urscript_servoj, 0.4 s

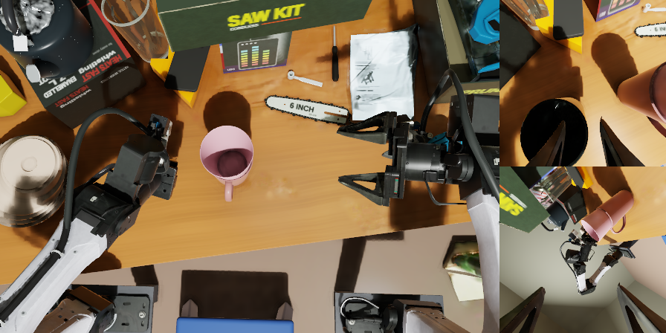R joints -2 82 74 -66 -70 55, 277 -151 286, 13 93 -33, -64 -18 -75, 91. L joints -26 75 47 -30 -7 -8, 300 176 114, 53 -12 -84, -26 -96 -2, 42. Camera 109 -3 954, 22 1 -98, 3 -100 0
servoj([-0.0413, 1.4305, 1.2935, -1.1574, -1.2141, 0.9571]) # right
rq_move(2) # right
servoj([-0.4611, 1.3078, 0.8162, -0.5195, -0.1184, -0.1470]) # left
rq_move(138) # left

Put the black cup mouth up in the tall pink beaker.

rq_move(0) # right
servoj([-0.4758, 1.3539, 0.7654, -0.4471, -0.1290, -0.1578]) # left
rq_move(137) # left
